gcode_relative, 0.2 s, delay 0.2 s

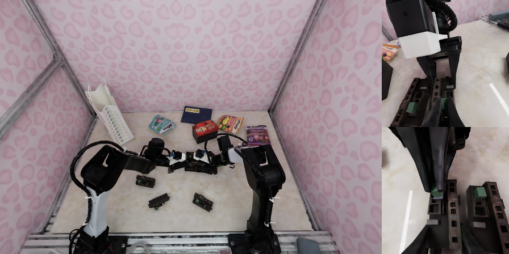R 339 -100 17, 5 79 -61, 100 -8 -2, 41. L 335 -42 53, -2 -95 -31, -98 8 -19, 10. Camera -121 -61 880, 65 0 -76, -1 -100 -1

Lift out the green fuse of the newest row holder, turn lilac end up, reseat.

T1 G91 G1 X0.0 Y0.0 Z0.0 A0.0 B0.0 C0.0 S0.0
T2 G91 G1 X-1.9 Y3.1 Z-6.2 A0.1 B0.2 C0.1 S0.0
